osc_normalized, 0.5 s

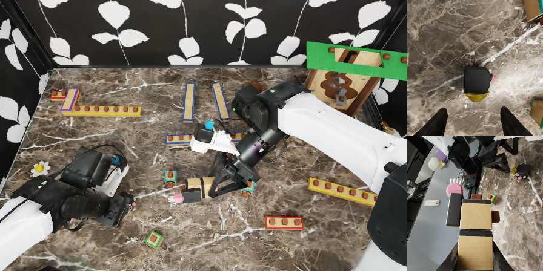R 200 -10 190, -51 68 -52, 79 13 -60, 31. L 197 234 67, 25 -7 -97, -34 -94 -2, 64. Camera 1 5 712, 53 1 -85, 0 -100 -1

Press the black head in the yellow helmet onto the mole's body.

[0.000, 0.000, 0.000, 0.000, 0.000, 0.000, 1.00, 0.016, 0.000, -0.149, -0.005, -0.023, -0.010, -0.41]
